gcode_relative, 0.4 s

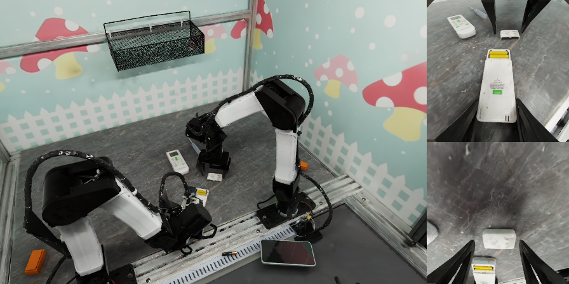R 240 -148 26, 1 1 -100, -58 -82 -1, 71. L 104 -7 14, 65 -47 -59, -60 -80 -2, 54. Camera -416 156 759, 71 -33 -63, -43 -90 -1

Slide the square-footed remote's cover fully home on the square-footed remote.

T1 G91 G1 X-0.3 Y-0.5 Z-0.7 A0.2 B0.1 C0.4 S72.1
T2 G91 G1 X0.0 Y0.0 Z0.0 A0.0 B0.0 C0.0 S13.7
